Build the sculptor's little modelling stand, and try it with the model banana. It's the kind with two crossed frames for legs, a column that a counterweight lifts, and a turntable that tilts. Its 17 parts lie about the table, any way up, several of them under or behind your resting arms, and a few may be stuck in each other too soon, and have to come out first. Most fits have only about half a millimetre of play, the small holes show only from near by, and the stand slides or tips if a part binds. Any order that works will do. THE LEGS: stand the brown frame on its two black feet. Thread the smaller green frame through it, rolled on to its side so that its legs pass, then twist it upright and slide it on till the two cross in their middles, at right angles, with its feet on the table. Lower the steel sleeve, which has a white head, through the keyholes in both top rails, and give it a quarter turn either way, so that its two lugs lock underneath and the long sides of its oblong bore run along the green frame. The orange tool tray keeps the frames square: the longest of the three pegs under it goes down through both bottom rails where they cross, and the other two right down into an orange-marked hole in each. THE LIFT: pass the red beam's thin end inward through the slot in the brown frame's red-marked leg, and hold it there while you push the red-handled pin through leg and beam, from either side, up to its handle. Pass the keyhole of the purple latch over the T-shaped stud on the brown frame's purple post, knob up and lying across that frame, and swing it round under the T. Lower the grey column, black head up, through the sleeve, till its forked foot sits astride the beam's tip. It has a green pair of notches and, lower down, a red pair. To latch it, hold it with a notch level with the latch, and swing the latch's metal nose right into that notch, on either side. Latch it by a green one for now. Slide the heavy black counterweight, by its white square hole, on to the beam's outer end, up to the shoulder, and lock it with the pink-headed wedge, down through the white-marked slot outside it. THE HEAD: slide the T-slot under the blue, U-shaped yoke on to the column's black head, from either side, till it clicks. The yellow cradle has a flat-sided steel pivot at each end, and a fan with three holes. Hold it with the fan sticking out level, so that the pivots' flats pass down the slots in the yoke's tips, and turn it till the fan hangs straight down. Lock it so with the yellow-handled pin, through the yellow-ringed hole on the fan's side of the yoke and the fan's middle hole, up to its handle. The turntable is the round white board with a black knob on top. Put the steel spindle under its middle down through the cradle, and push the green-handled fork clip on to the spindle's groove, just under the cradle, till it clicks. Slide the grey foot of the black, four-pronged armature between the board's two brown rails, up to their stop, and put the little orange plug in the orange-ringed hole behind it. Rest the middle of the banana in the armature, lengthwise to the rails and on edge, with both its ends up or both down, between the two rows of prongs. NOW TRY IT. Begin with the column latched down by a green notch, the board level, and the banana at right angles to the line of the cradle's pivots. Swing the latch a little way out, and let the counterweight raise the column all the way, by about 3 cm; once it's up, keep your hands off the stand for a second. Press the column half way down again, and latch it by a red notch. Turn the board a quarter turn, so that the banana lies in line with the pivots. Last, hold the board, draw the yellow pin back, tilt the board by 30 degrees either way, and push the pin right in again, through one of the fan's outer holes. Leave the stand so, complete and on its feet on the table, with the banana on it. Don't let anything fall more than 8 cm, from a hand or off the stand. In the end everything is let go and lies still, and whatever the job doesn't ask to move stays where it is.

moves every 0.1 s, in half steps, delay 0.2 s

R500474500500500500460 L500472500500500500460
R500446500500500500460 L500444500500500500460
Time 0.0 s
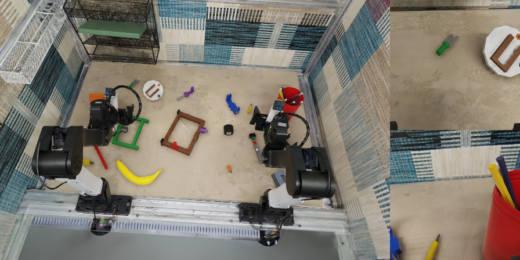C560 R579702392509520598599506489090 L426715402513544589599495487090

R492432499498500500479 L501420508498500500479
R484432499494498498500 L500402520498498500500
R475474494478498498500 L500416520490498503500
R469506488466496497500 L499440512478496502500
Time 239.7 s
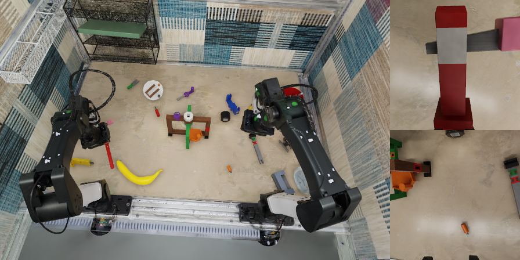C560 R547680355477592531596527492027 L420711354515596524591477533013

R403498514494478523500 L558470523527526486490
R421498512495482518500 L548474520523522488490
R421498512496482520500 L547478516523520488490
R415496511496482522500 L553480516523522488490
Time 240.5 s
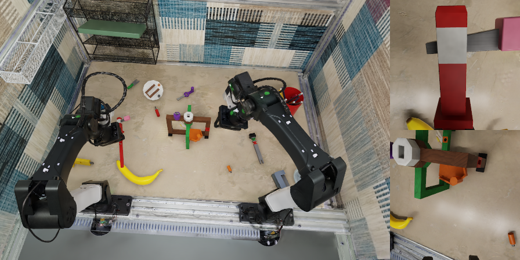C560 R524683359458589518591542507027 L435708357531590531593464510013

R398496510494476525500 L563480507525524482490
R418498505494480521500 L553478508523520484490
R418498505494480521500 L549478508521518484490
R412494507494478523500 L550480504521520484490
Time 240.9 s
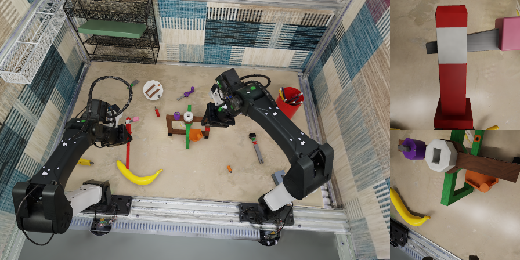C560 R512684361449585511586549513027 L442708356540586532591459498014

R398494508494474525500 L558482499523522482490
R416498503494478521500 L548480500521518484490
R418498501494478521500 L546480500521518482490
R414496503494476521500 L550478498523518482490
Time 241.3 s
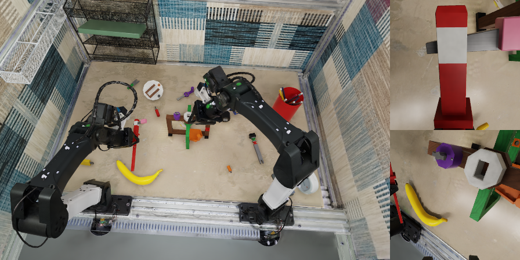C560 R500685364442581503580557519027 L449709354547582532588454488014

R404494506494472523500 L554482492523522482490
R418498501494476521500 L548480494521518482490
R431500493493478519500 L531476506517510487490
R441496491495480516500 L519474513515506489490
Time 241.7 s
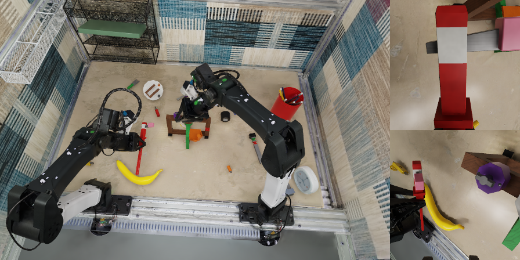C560 R488686366436576495573564524027 L455710351554578530584451477014

R441492495497480516500 L513474515513504491490
R447494494497482514500 L511476513513504491490
R455498492495484512500 L511476511513504491490
R461498491495486510500 L511478511513504493490
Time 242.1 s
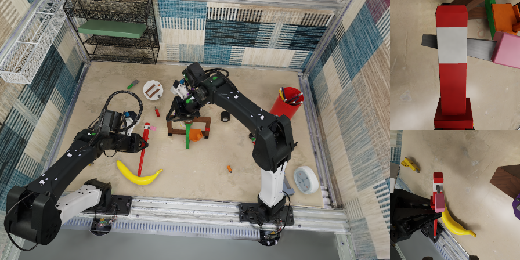C560 R480686367432572489568568528027 L457710351557577530582449475014

R465498489497486510500 L507480509511502493490
R467498489497488508500 L504488506508502495490
R469500488497488508500 L502494502
R467500491497488508500
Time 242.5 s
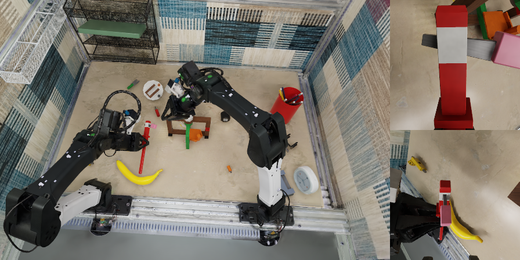C560 R476686368430570486564571529027 L458708352559573533580448472014

R473502490496488506500
R479502488496490506500
R485500485496492504500
R489500485496492504500
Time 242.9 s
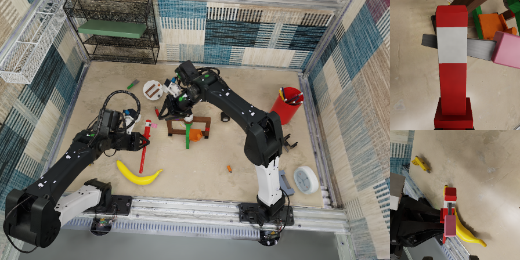C560 R474686368429568484562572530027 L459707352560572533580447471014

R489500485496492504500
R489500485496492504500
R489502487496494502500
R493504491
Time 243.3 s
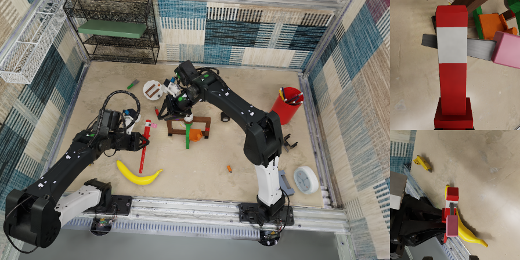C560 R473686368428567483561573531027 L459707352560572534580447471014

R498502496
hold
hold
hold
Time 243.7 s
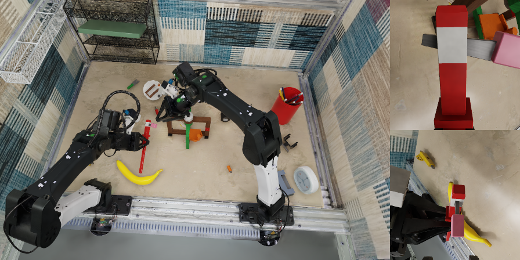C560 R472686366428566481560574531027 L459707352560572534580447471014

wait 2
R490514501494504502500
R482524501488508503500
R476532502486510503500
R476536500484510503500
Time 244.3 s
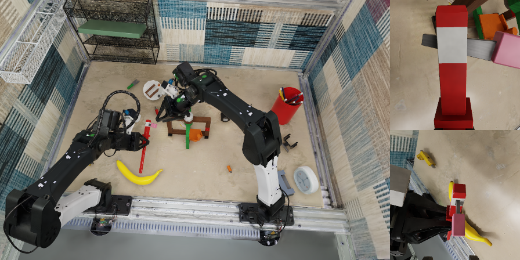C560 R471686366427566480559575530027 L459707352560572534580447471014

R478532498486510503500
R480522498490506503500
R482518497494504502500
R482516495
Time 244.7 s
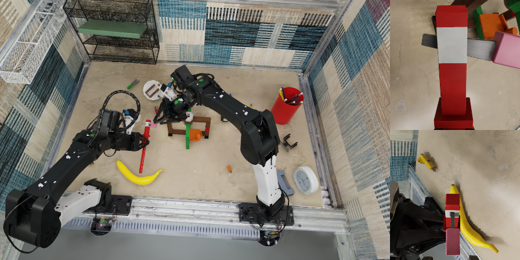C560 R469691366426564479560577523027 L459707352560572534580447471014

R482518495
R483520493
R488520495
R494518496
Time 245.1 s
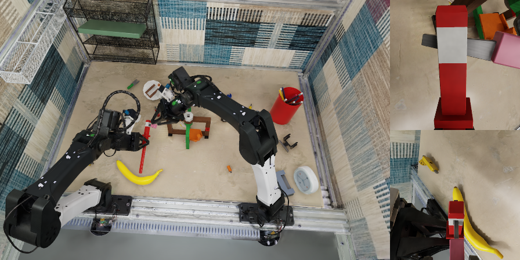C560 R466692366425563479559578522027 L459707352560573533580447471014

R496514498
R498514498
R500514498
R500512498
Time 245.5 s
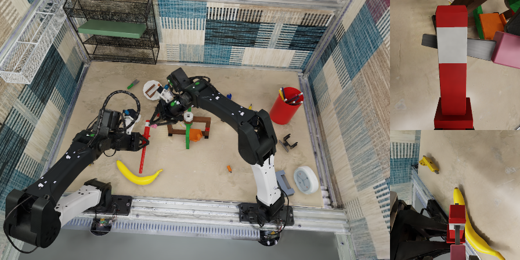C560 R465692366425563479559578522027 L459707352560573533580447471014

R498504500
R498500500
hold
R500500500502502500473
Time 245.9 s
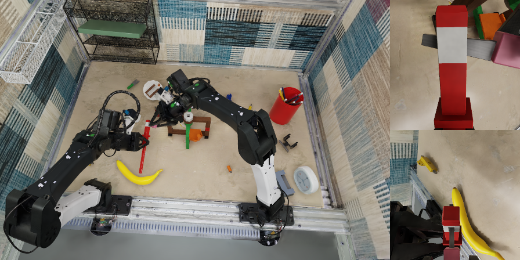C560 R465694366425563479559578521027 L459707352560573533580447471014

R502502500500502500473
R502500500500500500489
R502496502502500500489 L502498504
R502494502502500500489 L502496504
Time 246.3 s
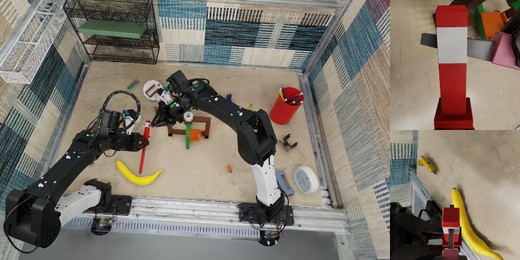C560 R465695366425562479559578520011 L458708352560573533580447471014

R502494502 L502496504
R502494502 L502496504
R502494502 L502496504
R502494502 L502496504
R502496502 L502496504
R502494502 L502496504
R502494502 L502496504
R502496502 L500498504
R502496500
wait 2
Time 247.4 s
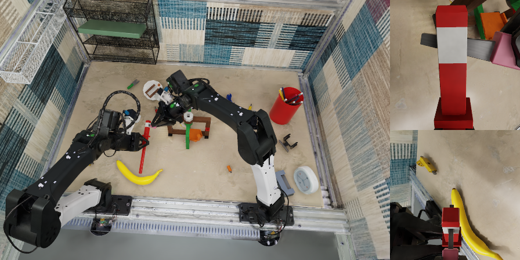C560 R465695366425563479559578521011 L458707352560573533580447471014

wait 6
R510494499
R518490499
R523484492
R527482490
R521490492
R519492492 L500502496
R519492490 L500502496
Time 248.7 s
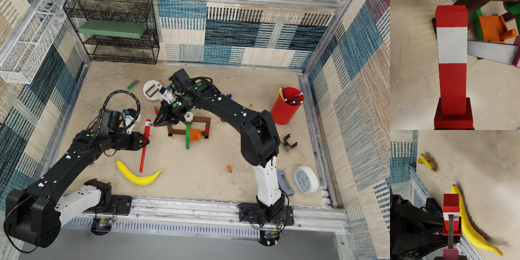C560 R467692365425563479560577521011 L459707353560572534580447470014

R523490488 L500502494
R527486488 L500502496
R517490491 L498502496
R509494493 L500502496
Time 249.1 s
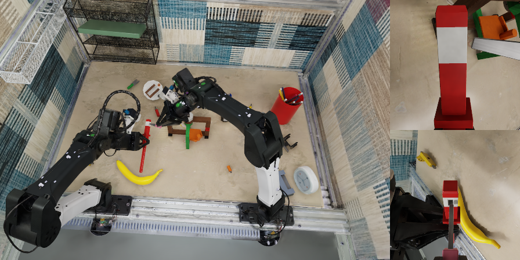C560 R471690364426564479560577521011 L459707353560572534580447470014

R502500496
R500504496
R500502496
R500502496
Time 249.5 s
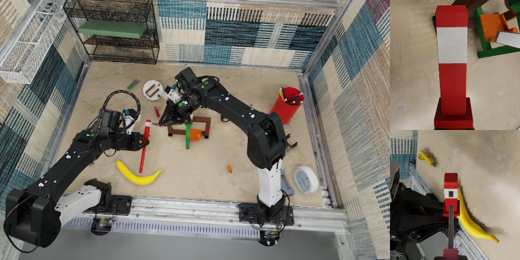C560 R473689363426564480560577522011 L459707352560572534580447471014

hold
hold
R496494502
R496494502
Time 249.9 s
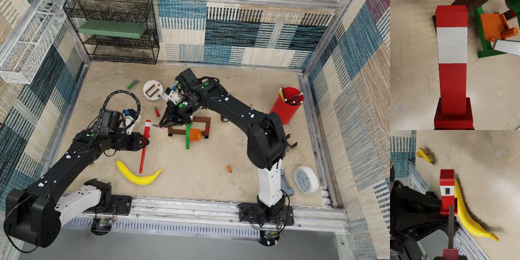C560 R473690362426564478560577521011 L459707352560573533580447471014

R498496502
hold
hold
hold
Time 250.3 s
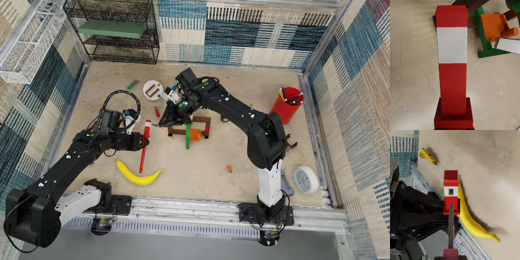C560 R473689363425563478559578521011 L458707352560573534580447471014

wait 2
R522496494505508490490
R543488489509514481490
R564484477516522471490
R576484470519526462490
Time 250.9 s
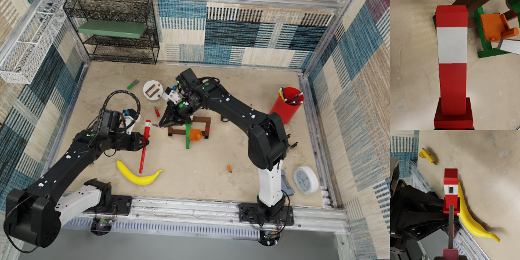C560 R474689362426564480560577521011 L458707352560573534580447471014

R585500465521528456490
R585516463520530452490
R562528475513524461490
R567534481513526461490
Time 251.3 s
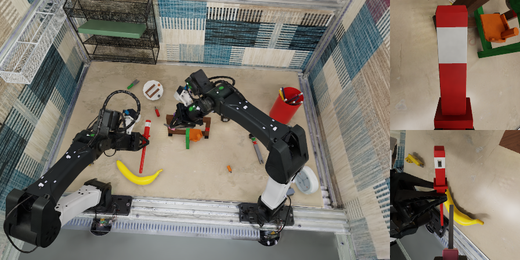C560 R485683357432574495571567523011 L458707352560573534580447471014

R575538484517528459490
R563534485513522465490
R567528487517524467490
R574532492521526466490
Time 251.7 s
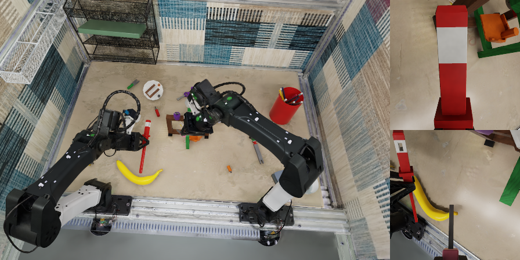C560 R495686352445583507583553520011 L458707352560573534580447471014

R564534493518524469490
R566534497522524470490
R570538502528528468490
R560538503522524472490
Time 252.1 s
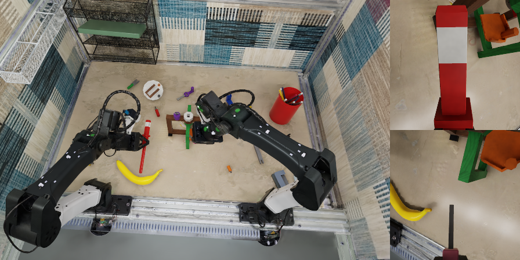C560 R504689348456588518590541517011 L458707352560573534580447471014

R561538509526526474490
R564542519532528473490
R555542516528524476490
R556542520530526476490
